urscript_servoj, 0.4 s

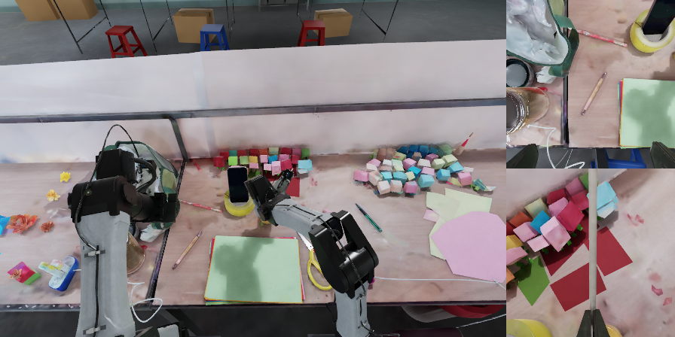R joints 32 112 76 -13 43 55, 468 -71 121, 76 -32 -56, -52 -82 -24, 4. L joints 12 77 98 -85 6 11, 272 271 314, 45 -1 -89, 1 -100 1, 92. Camera -78 12 860, 67 1 -74, -1 -100 -2
servoj([0.5661, 1.9604, 1.3189, -0.2205, 0.7444, 0.9636]) # right
rq_move(245) # right
servoj([0.2182, 1.3451, 1.7183, -1.4823, 0.1061, 0.1846]) # left
rq_move(0) # left

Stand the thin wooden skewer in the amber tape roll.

servoj([0.5448, 2.0105, 1.2644, -0.1873, 0.6765, 0.9795]) # right
rq_move(254) # right
